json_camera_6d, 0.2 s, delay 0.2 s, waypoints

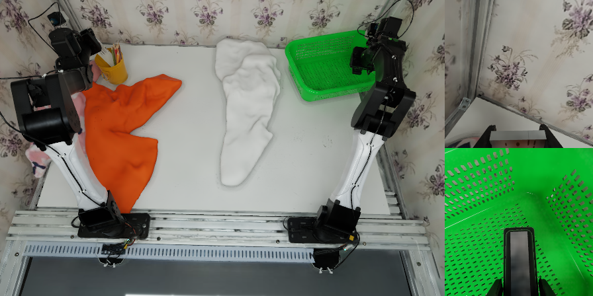R 507 -320 1015, 13 -14 98, 98 19 -10, 31. L -456 -380 904, -16 -78 60, 92 -33 -19, 36. Camera 839, 1 -45 -89
{"right": {"position": [0.507, -0.320, 1.015], "rotation": [0.175, -0.971, -0.164, 0.976, 0.193, -0.098], "gripper": 0.031}, "left": {"position": [-0.456, -0.380, 0.904], "rotation": [-0.348, -0.522, -0.779, 0.923, -0.335, -0.188], "gripper": 0.036}}

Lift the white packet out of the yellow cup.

{"right": {"position": [0.511, -0.313, 1.061], "rotation": [0.159, -0.969, -0.189, 0.981, 0.176, -0.075], "gripper": 0.000}, "left": {"position": [-0.455, -0.418, 0.821], "rotation": [-0.325, -0.471, -0.820, 0.931, -0.310, -0.191], "gripper": 0.000}}
